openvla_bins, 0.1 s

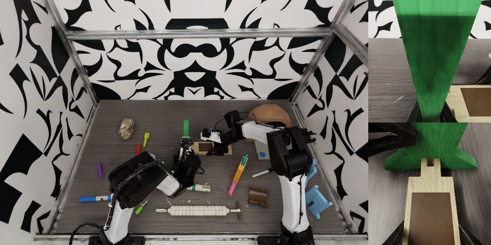R 115 122 999, -69 44 57, 1 -78 62, 60. L 8 114 947, 0 -58 81, 100 0 0, 20. Camera 882, 0 -63 -78

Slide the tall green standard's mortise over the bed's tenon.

128 128 128 128 128 128 131 128 128 128 127 128 128 123
